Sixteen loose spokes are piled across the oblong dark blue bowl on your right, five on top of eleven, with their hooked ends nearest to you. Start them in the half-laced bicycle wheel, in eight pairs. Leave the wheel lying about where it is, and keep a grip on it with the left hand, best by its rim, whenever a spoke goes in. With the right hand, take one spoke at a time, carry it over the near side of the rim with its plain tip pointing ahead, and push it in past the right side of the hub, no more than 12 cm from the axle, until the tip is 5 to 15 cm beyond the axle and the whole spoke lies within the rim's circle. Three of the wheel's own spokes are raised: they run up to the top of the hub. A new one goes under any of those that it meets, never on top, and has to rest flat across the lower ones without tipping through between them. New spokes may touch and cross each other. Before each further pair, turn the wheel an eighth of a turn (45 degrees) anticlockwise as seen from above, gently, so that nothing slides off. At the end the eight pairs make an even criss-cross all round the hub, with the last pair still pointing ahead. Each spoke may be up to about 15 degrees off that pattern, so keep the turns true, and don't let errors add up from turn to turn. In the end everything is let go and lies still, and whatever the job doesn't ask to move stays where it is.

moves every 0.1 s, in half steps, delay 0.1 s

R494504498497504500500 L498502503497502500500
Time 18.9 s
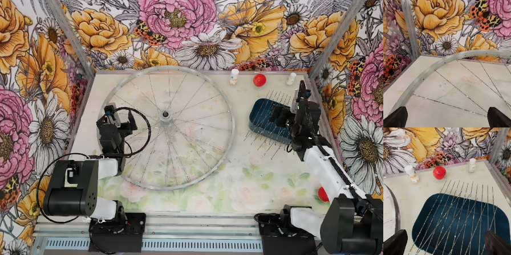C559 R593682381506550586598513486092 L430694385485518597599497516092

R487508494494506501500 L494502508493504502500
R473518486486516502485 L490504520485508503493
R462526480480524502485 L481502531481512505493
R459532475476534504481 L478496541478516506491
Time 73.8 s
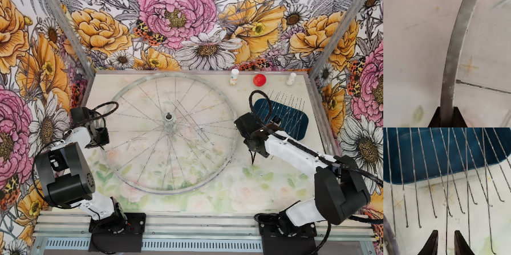C559 R575709358538583541576498435020 L407721368491592539597500523013

L485472490510478513500
L485472493510478513500
L485474493510478513500
L486474492512478514500
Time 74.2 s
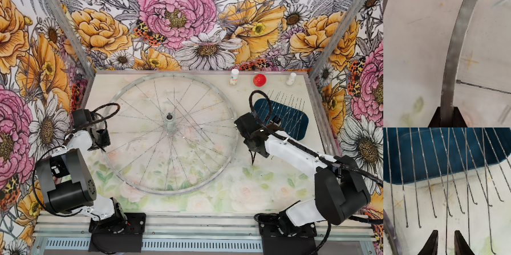C559 R575709358538583541576498435020 L408720365488591540596501526013

L484476498510480513500
L483476499510480513500
L483476502510482513500
L483476499510482513500
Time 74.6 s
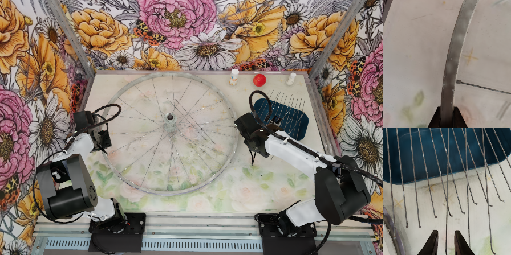C559 R575709358538583541576498435020 L409719363485590540596503529013

L483476502510482513500
L481478505509484512500
L479480507509484512500
L479482507509484512500
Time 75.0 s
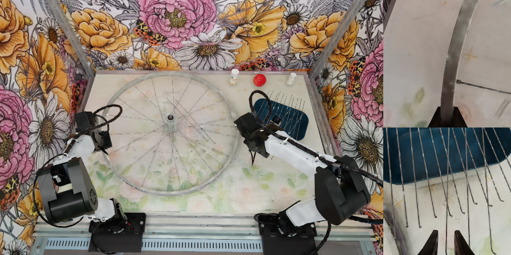C559 R575709358538583541576498435020 L410718363484590541595504530013

L479482507509484512500
L479482507509484512500
L479482507507486511500
L479486507507488508500
L481488508506488505500
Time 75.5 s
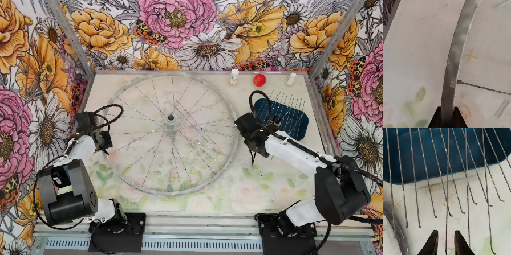C559 R575709358538583541576498435020 L410718362481589541595505531013

L481488508506488505500
L484490508506490505500
L485490509506490505500
L485490509506492505500
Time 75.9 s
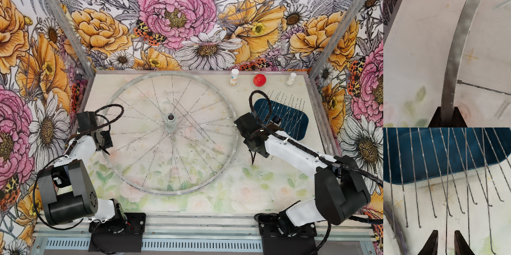C559 R575709358538583541576498435020 L410718362480589541594506533013

L485490509506494505500
L488490509505496504500
L492492507
L495496503
